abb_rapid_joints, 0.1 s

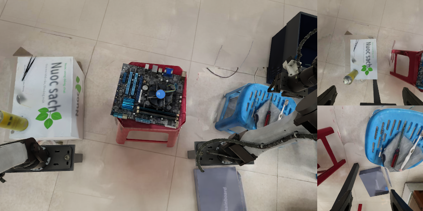R joints -46 105 67 -54 -2 -31, 218 -529 497, -1 5 -100, -26 -97 -4, 55. L joints 12 77 99 -85 5 11, 273 351 781, 47 0 -88, -1 -100 -1, 93. Camera -6 -1 1219, 23 -10 -97, -3 -99 10
T_ROB_R: MoveAbsJ [-45.8,105.0,67.0,-54.1,-1.7,-31.2], vmax, fine, tool0;
T_ROB_R: g_MoveTo 54.9;
T_ROB_L: MoveAbsJ [12.1,76.6,99.3,-84.9,5.4,11.2], vmax, fine, tool0;
T_ROB_L: g_MoveTo 93.2;

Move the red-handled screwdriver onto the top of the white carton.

T_ROB_R: MoveAbsJ [-50.5,119.5,71.6,-48.6,3.2,-34.0], vmax, fine, tool0;
T_ROB_R: g_MoveTo 55.4;
